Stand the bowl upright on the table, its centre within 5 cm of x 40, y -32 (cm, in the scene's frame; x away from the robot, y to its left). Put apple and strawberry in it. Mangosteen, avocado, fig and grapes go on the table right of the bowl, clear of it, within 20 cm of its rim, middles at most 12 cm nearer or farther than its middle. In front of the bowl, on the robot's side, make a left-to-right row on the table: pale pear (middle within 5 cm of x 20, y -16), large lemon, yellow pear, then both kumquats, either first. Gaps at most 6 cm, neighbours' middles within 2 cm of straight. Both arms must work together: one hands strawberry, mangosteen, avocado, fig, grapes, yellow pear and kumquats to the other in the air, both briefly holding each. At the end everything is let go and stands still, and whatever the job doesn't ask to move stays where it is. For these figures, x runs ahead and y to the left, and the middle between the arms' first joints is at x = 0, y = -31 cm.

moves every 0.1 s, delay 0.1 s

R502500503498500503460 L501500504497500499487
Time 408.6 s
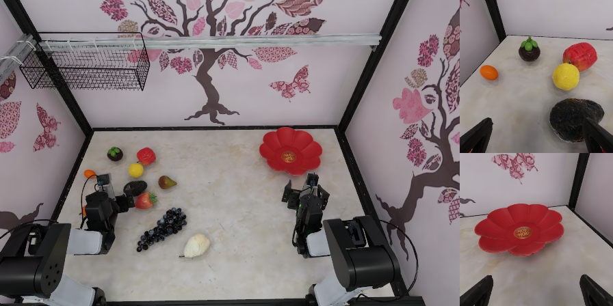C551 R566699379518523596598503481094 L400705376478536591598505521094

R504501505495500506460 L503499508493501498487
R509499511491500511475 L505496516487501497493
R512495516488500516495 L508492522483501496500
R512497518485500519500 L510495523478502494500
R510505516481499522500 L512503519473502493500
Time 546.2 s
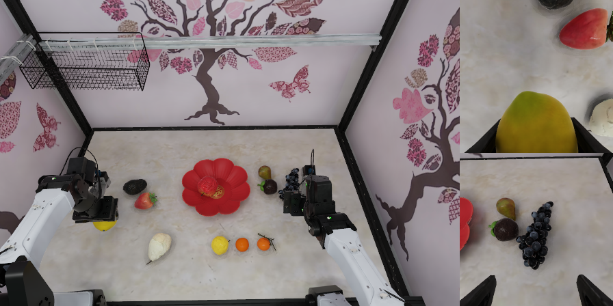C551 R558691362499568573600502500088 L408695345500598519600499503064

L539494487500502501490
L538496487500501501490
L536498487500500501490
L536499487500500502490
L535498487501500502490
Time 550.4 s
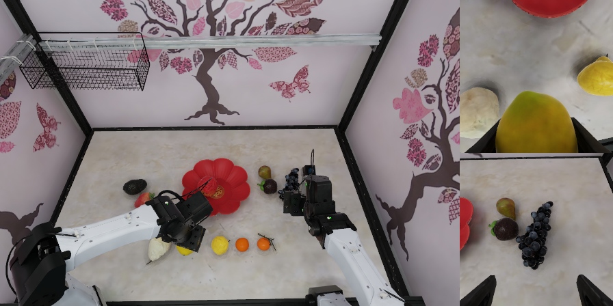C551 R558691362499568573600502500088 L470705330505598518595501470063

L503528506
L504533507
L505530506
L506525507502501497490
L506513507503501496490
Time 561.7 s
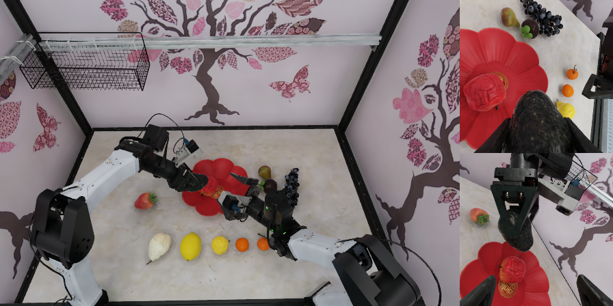C551 R497675361424509564544435562088 L477682368576565502538458418053

R490492499505496501500 L511477504507498498490
R490493499504496501500 L510478505507498498490
R490492500504496501500 L510477505507499498490
R491491500504496501500 L510477505508499498490
R492491500504496501500 L509478505508499499490
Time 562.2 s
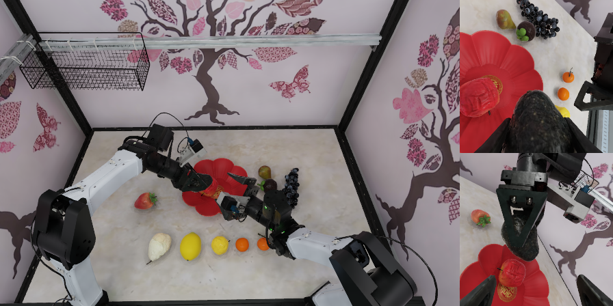C551 R495675360422508562542433561088 L480681367576564501538456419053

R493493499503497501500 L509480504507499499490
R493494500503497501500 L509480505507499499490
R494494500502498501500 L507481505507498499490
R494494500502498501500 L505483505507498499490
R495494500 L503485506507499499490
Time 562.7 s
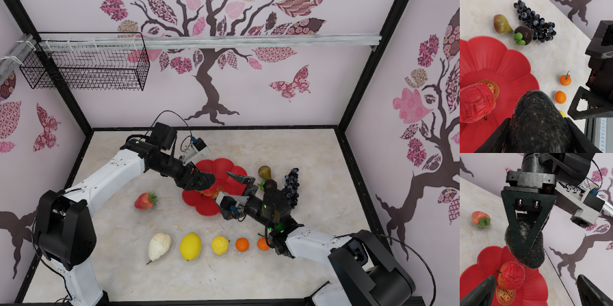C551 R494674360421507561541432561088 L482679367577564501538456419053

R497497500 L502484506507499499490
L502485506507499499490
L503485505507499499490
L502485505507499499490
L502486504506500499490
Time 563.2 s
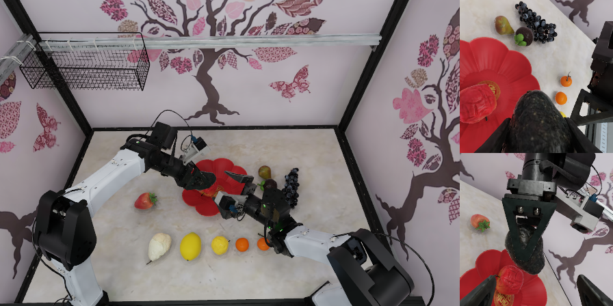C551 R493673360420505560541432560088 L483679367576564502539457418053

L501488502505500499490
L500493501
hold
L500503499
L500504499
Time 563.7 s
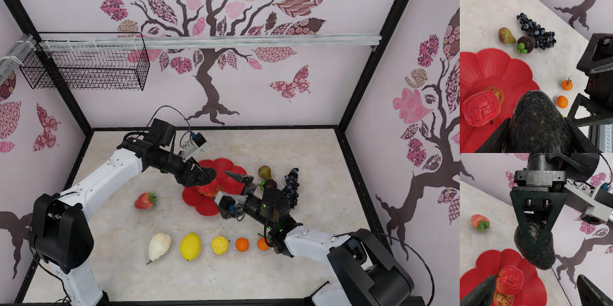C551 R493673360420505560541432560088 L483674368577563506539461416053

L500504499
L500504499
L500504499
L500504499
L500504499
L499504499
L499504499
R493500504 L499504499
R486500508 L499503500
R478499514
R475498519
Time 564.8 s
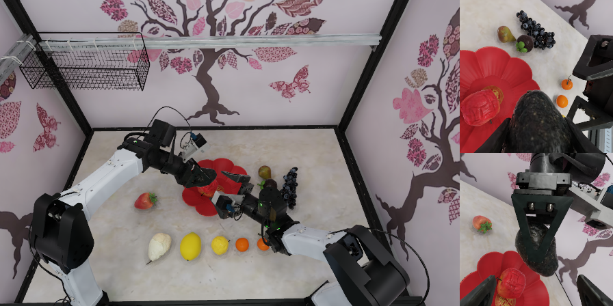C551 R490674361419506558539432562088 L483675368577563506539461416053

R475497521
R475496521501503501500
R479496519501504501500
R483496517501504501500
R491498512501503500500
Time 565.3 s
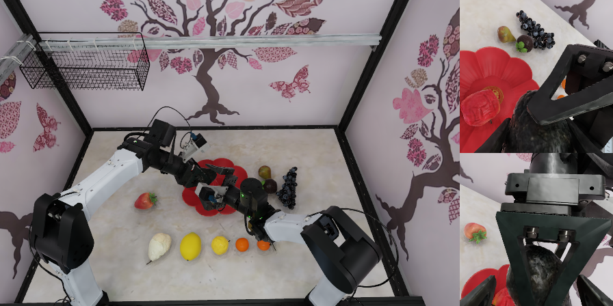C551 R478673368419506558539432562088 L483675368577563506538461416053

R498499508
R502500505
R502501504
R503500503500502500460
R504500502500502500460
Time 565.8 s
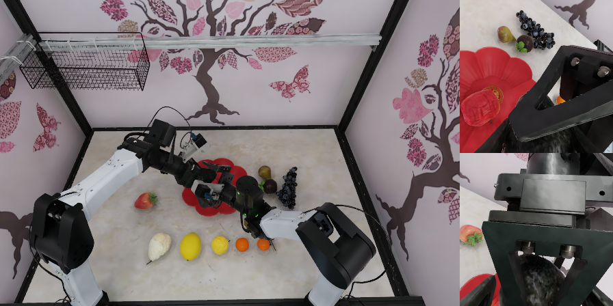C551 R476673369419505558540431561078 L483675368577563506538461416053

R504500502500502500465
R504500502500502500480
R504500502500502500483
R504500502500502500484
R504500502500502500484
R504500502
R504500502 L500501499499500500527
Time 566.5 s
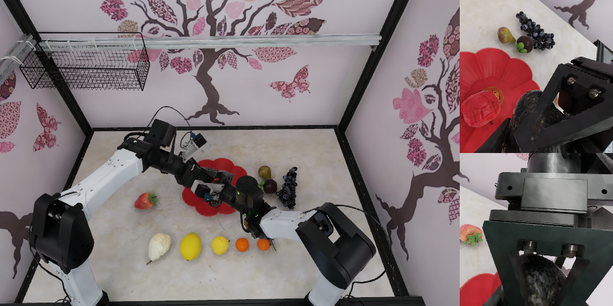C551 R476673369419505559540431561050 L483675368577563506538462416053

R503500501 L500501499499500500527
R503500501 L500501499499500500521
hold
R509506499497501501490 L492490500502499499500
R516511499495503502490 L483483499503499499500
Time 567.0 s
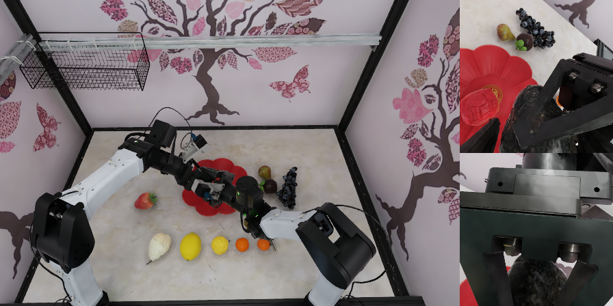C551 R477674370421506560541431560050 L483676368577564505538460417079

R527516499490508503490 L470482498506499499507
R534515502486512505490 L460480497509499498507
R537512502484516507490 L456486495511500498500
R537513503481517508490 L457495492512501498500
R538519502479518507490 L459505493512501498500
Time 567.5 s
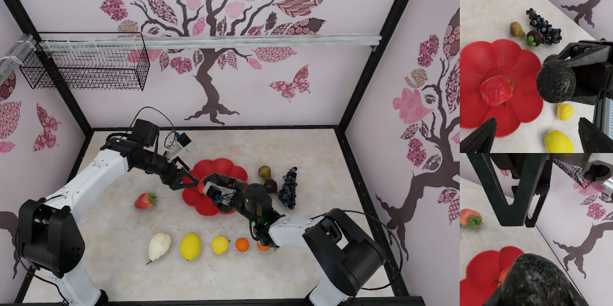C551 R488680369428512568550440563050 L470675368576564511542464417085

R539522502477519506490 L460509494512502498500
R539525501476519506490 L462507498514502497500
R539526501476519506490 L464506499516502497500
R539528500475519506490 L464506499517502497500
R540530499475519505490 L465506499517502498500
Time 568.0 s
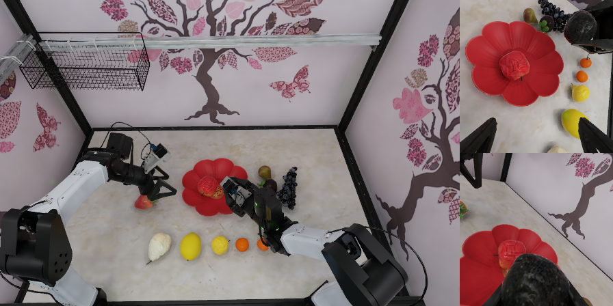C551 R502686369444524579568460561050 L453683367576563517544469416085

R540530498474519505490 L465506500517502498500
R540531496474519505490 L465507499516503498500
R539532495474519505490 L465508498516503498500
R538531494474518505490 L464509498516503498500
R535528494476517505490 L466511498515503498500
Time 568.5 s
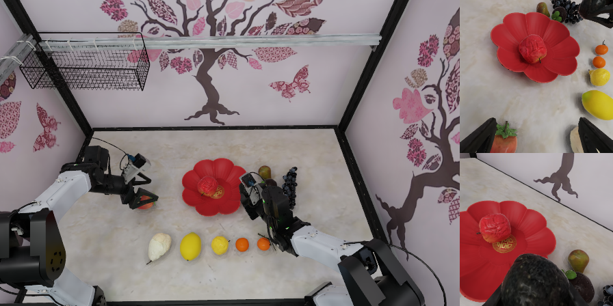C551 R517694370461543581584480551050 L437690366576560526546480413085

R531523495479516505490 L467513498514503498500
R525517497482513505490 L472514498512503498500
R521511499485512505490 L475514497510502498500
R513504500490508504490 L486507497508503498500
R509503499492506504490 L488505497507502498500
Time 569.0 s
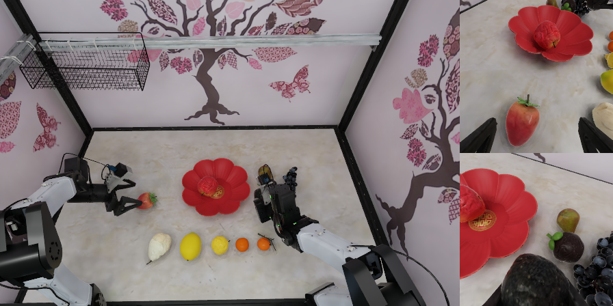C551 R530703368474560576593493537050 L424697366576556534546490412085

R508502499492505504490 L490504497506502498500
R507500501494504504490 L491504497505501498500
R505498502495504504490 L491504497504501498500
R503498501495503504490 L493504496504501498500
R502498501495503504490 L494503496503501497500
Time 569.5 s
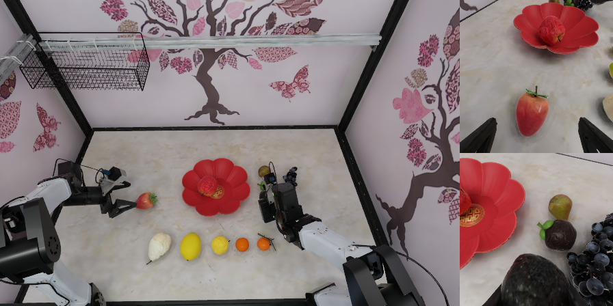C551 R534705367479565573595497531050 L419699367576554537545497411085

R503497502496502503490 L494503496502501497500
R502498502496502503490 L494503496502501497500
R501498502496502503490 L495502496501500497500
R499497502497501503490 L495501496501500497500
R498497502498500503490 L495500496502500497500
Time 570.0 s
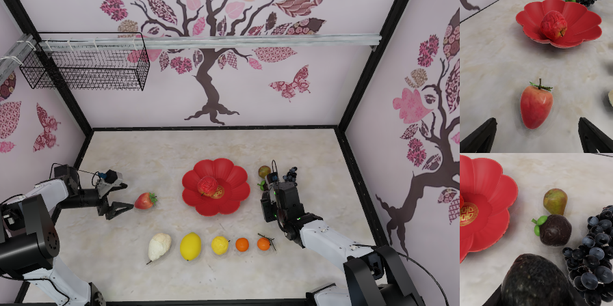C551 R536706367481567571596499527050 L416701367576554538545500411085

R498497502498500503490 L497500496501500497500
R497497502498500503490 L499499496500500497500
R497497502498499503490 L502498496500500497500
R497497502 L502498496499500496500
R498499501 L502498496499500496500
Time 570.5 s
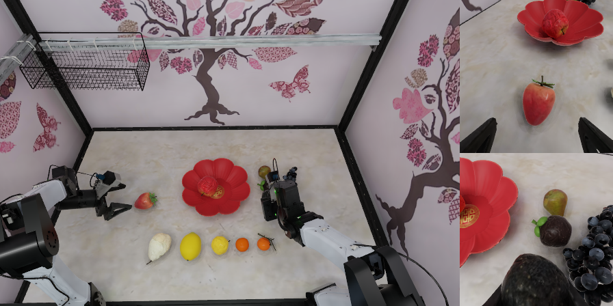C551 R536705368480568571596501527050 L414702367575553539545501411085

R499501499 L502498496499500496500
R500502499 L501498497
L501499497
L501500498
hold
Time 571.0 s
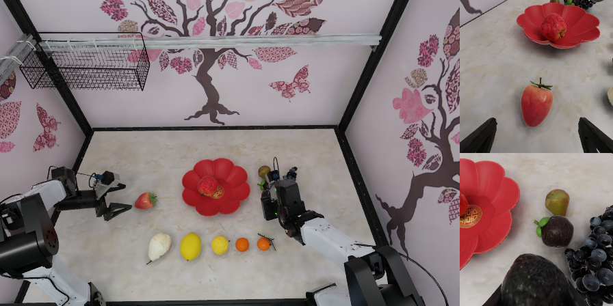C551 R535705367478568570596502528050 L415701366577551538545500411085

hold
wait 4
R498507505501501499490 L502510501
R496515509 L505520503501499501500
R494525510 L511531507
R495528510503502500490 L515535513503499501500
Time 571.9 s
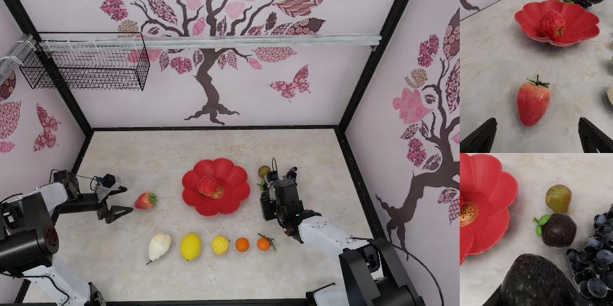C551 R535709369479570568596502527050 L416705365577551538545497411085

R497526507504502500490 L519533519504500502500
R498524502504501500490 L520530523505499502500
R498513501505501501490 L519522525505498503500
R498504500505500501490 L518517526505498503500
R498499500504500500490 L509508522505497504500
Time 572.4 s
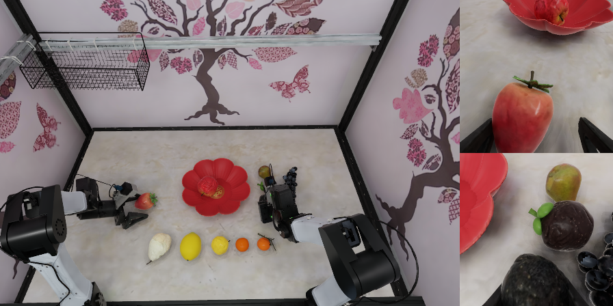C551 R535719371480570569597502526050 L425719367579550535543495410085

R498500498 L502503518504497504500
R499502496501500499523 L498500513503497504500
R499501495501500499523 L497500510503497503500
R500502495500500499517 L496500508502498503460
R501501496 L495499506502498503460
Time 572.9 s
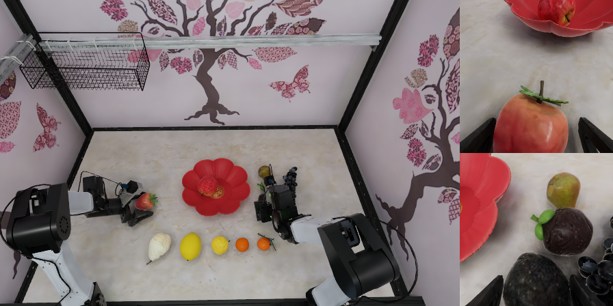C551 R534718372480567571596501526072 L428720370579549537544497410076

R502493492499499501500 L496499504502499503468
R503487486498497503500 L497498504502499502480
R503477478495495505500 L495487503503500503481
R501473472492492507500 L493476502504500503482
R495478474489490508505 L496462499507501504482
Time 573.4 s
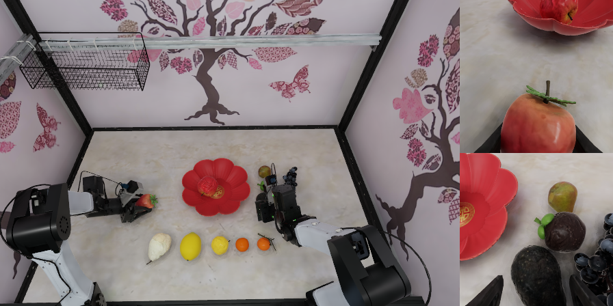C551 R534712369476566572596504528072 L427720370578550538545497411053

R487483477487488508505 L500449499511502504490
R480485481487487508500 L504446499513503505490
R477485483488487509500 L514452495513503505490
R476483485489488510500 L523459491512504505490
R474481487489488510500 L530463488511504504490
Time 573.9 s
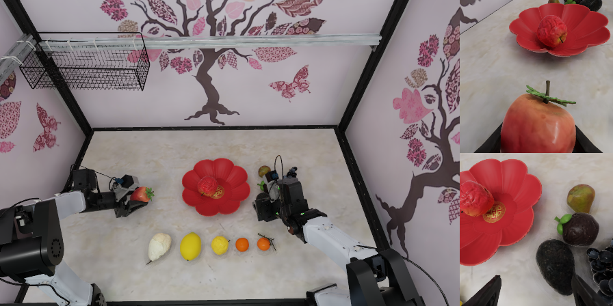C551 R529704364461569561591517538076 L428704368576549542543510410053

R480485489492491508500 L521475492508502503490
R475483489490489510500 L521476495509500503490
R468483486487487512500 L525475494510500504490
R460476487486484514500 L531471492512500504490
R456472486485483516500 L534466493514501504490
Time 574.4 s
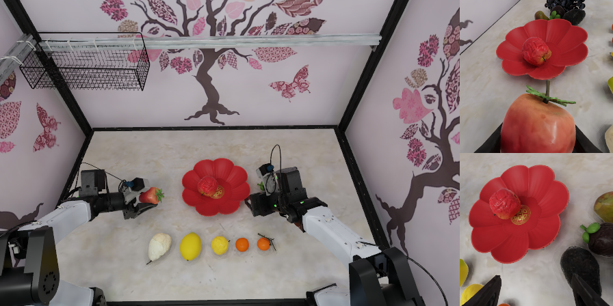C551 R521696364447569550583531546076 L440696362577548541537519409053

R469482485488487512500 L519475500511498503490
R469483483486487512500 L518477500511498503490
R467482482485486512500 L521477499511498503490
R472483486488488510500 L518479499510498503490
R469479486488487512500 L520475499511499502490
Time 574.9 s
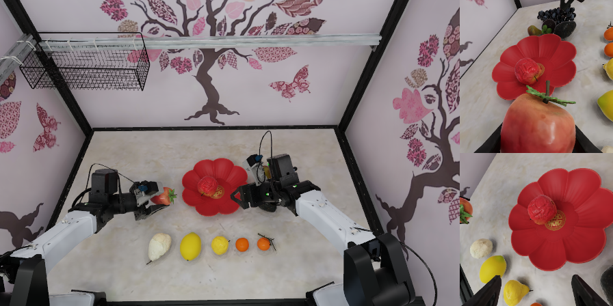C551 R508688363431565533570548553076 L452689358577547543532530410053

R468477483487486513500 L519475500512498502490
R473482486488488510500 L514479500510498502490
R470478485488487512500 L515477499511498501490
R468476484486486513500 L513478501510497501490
R474480486488488511500 L510480502509497501490
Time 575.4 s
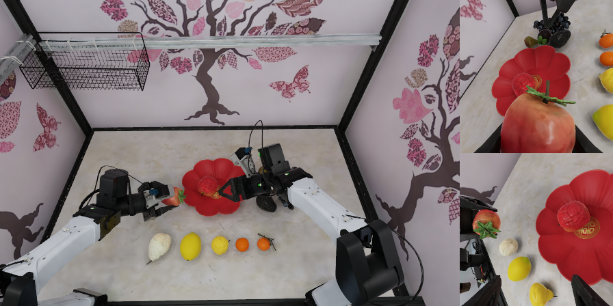C551 R498681361420558518557561556076 L459684356577546545529537412053

R473479485488488511500 L511480502509498500490
R475480484488488510500 L509479504509497500490
R475480486489488510500 L508478504510498500490
R478481487490489510500 L509476503510498499490
R482484487490491508500 L507475504510498499490
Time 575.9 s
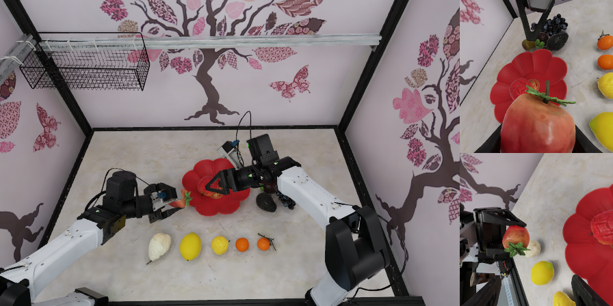C551 R488674360413549503542572556076 L464683354576547545528540413053

R484485487491491507500 L507475505510498499490
R486486488492492506500 L506475506510498498490
R489488489492493506500 L505474506510498498490
R490490490493494505500 L506473506510498498490
R490491490493494505500 L507472506510499498490
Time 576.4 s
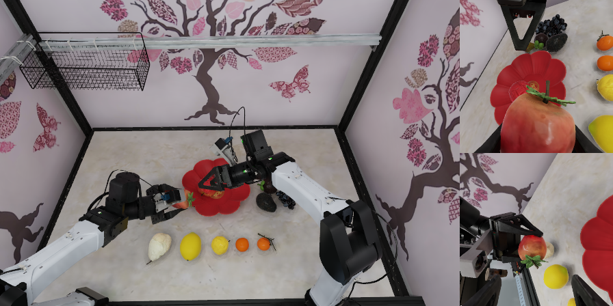C551 R483670359410543495534577554076 L466683353575547546527542413053

R492492491495495504500 L508471505510499497490
R495493492496495503500 L508470506511499497490
R496494494497496503500 L506470507510498497490
R497494495497496502500 L504471508510498497490
R497495494497497502500 L503471508510498497490
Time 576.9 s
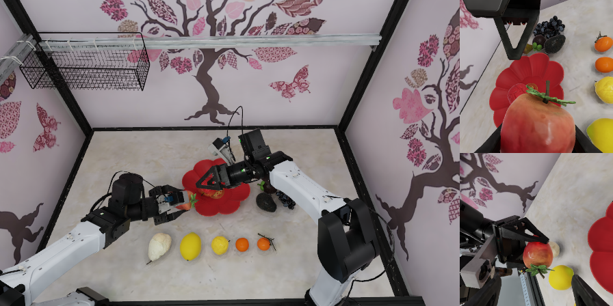C551 R481669358409541492531579552076 L468682352575548546526544414053

R498496494497497502500 L502472508510498497490
R499497494497497501500 L503472507510498496490
R499498495498498501500 L503472507509499496490
R499499497 L503475507508499497490
R500501498 L502483505505499498490
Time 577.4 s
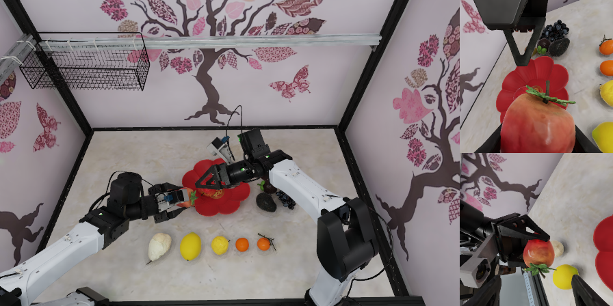C551 R480668357409539489528581551076 L468678353575544549527547416053

L500494502
hold
L499503500
L499503499
L500503499
L500503499
L499503499
L500503499
L500503499
L500503499
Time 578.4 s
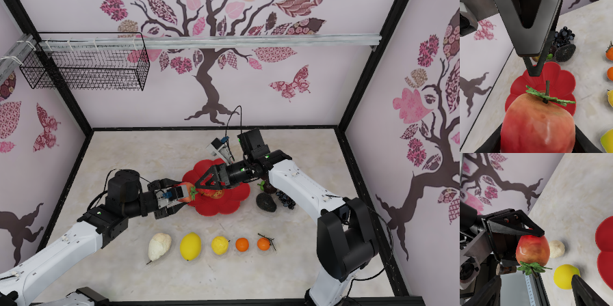C551 R480668356408539488528581551076 L469675354575541551529550418053

L500503499
L500503499
L500503499
R490502499 L500502499
R479506497 L500502499
R467510495 L499503500
R460514496500500499500 L499503500
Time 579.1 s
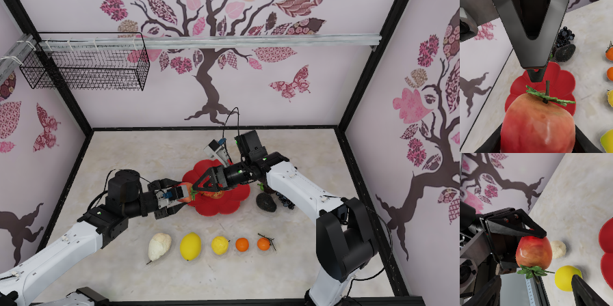C551 R477669355409538487526581552076 L469675354575541551529550418053

R462515501 L499502500
R467515504500503499500 L500502499
R479507508500504500500
R488500509501504501500
R495499509501504501500
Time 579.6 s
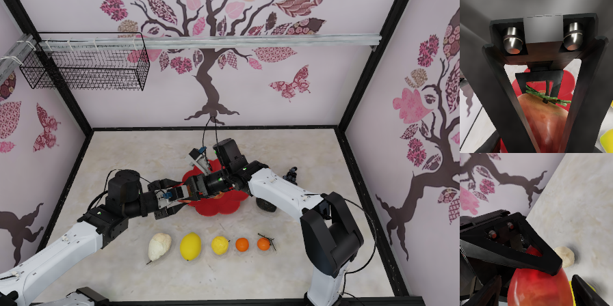C551 R465674352409539484526582552076 L469675354575541551528550418053

R497500508501503500500
R499500507500503500460
R500501506500503499460
R500500505500502499467
R500498503500501500476
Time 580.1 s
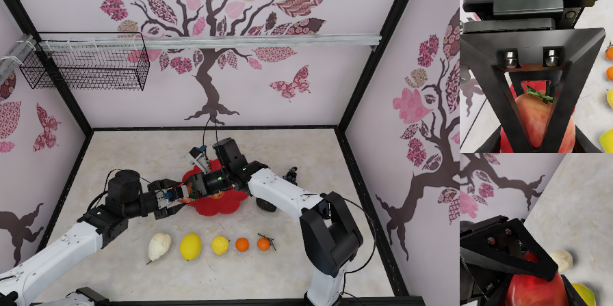C551 R465674353409539487527581552048 L469675354575541551528550418053

R500498504500501500477
R500498503500501500477
R500498503
R500498503
R500498503 L500501500500500500530
R499498502 L500500500500500500530
R499498502 L500501500500500500521
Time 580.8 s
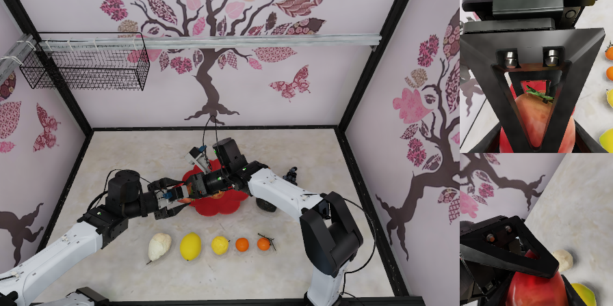C551 R465674353409539487527581552048 L469675354575541551528550418071

R499498502
R507504507502502498490 L493496496
R515510511504503496490 L487491492
R523517517509505491490 L482486487
R529522522514508487490 L480483485
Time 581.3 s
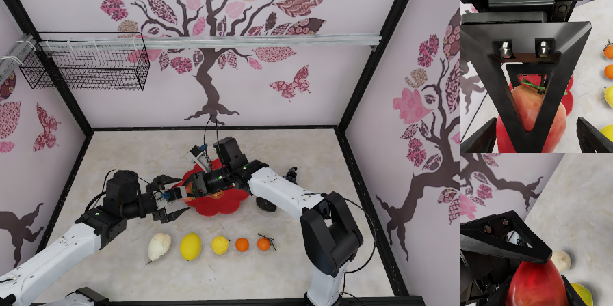C551 R466675355409541489530580552048 L467674353575542552529549418081

R530525523517509484490 L482486484501502500512
R529525521519509482490 L484491484500503500512
R529525519520510481490 L487493486500503500507
R531524519520510481490 L489493487500503500500
R531520520521511481490 L491494488500503500500
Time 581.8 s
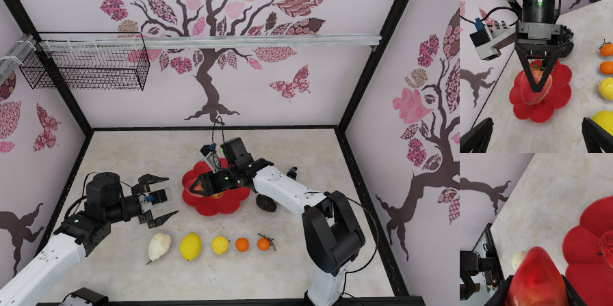C551 R475684364419558508550562560048 L459670348574541553530550419093

R531518522522511481490 L492494489500503500500
R530516523523511481490 L493494491501503500500
R529515524523510482490 L494493492501503500500
R528514525524510482490 L496493493502503500500
R528512526524511482490 L498493495502502499500
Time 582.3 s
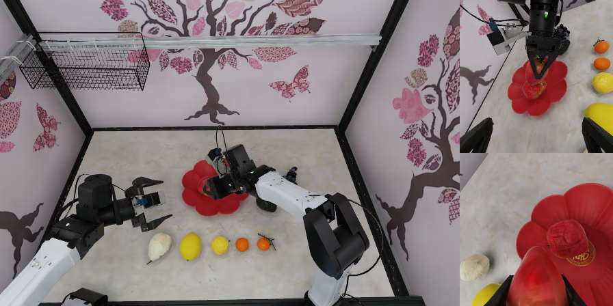C551 R487696373440573534572531562048 L456670345574543551529548417093

R526509525523510483490 L500492497502502499500
R522506523522509485490 L500492498502502499500
R515501516517506489490 L500493498502502499500
R513502514515505490490 L500493499503502499500
R512503512514504491490 L501493499503501499500
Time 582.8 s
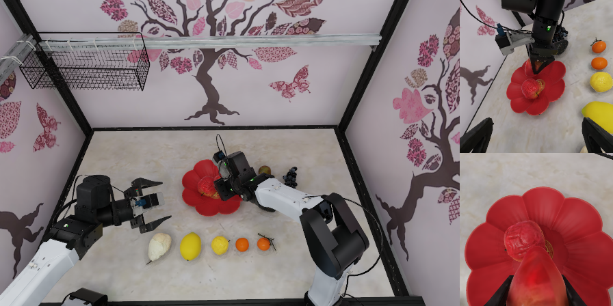C551 R494700380457573552581507558048 L456670345575542551529548417093

R510504508511503493490 L501493499
R509507506510503493490 L501494500
R507506506509503493490 L501496501
R506507505508502494490 L501497501
R507508505507502494490 L501497501
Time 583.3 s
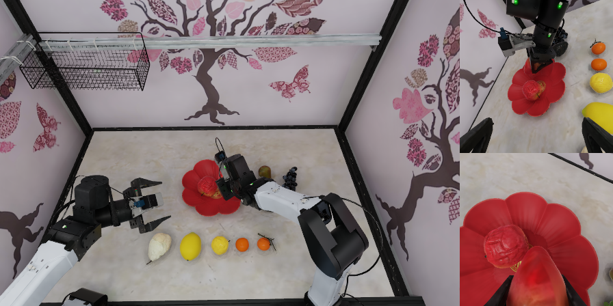C551 R497700383465570562584494554048 L456669344576541551529549418093

R508510504506502494490 L500497501
R507509503505502494490 L500497501
R506509502505502494490 L500497501
R506508502505502495490 L500498501
R504508500504501496490
